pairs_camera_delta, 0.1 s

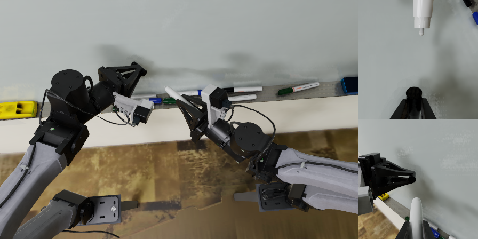R 10 -44 618, -74 -63 23, 66 -61 44, 16. L -105 -117 633, 66 -58 47, -16 50 85, 17. Camera 811, -1 -29 -96

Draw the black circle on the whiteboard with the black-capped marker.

R: position x=-11 y=-7 z=-6 rotation rx=+0.3 ry=-1.2 rz=-0.8 grip=-16 | L: position x=+12 y=+2 z=-1 rotation rx=+0.5 ry=+0.7 rz=+2.5 grip=-17
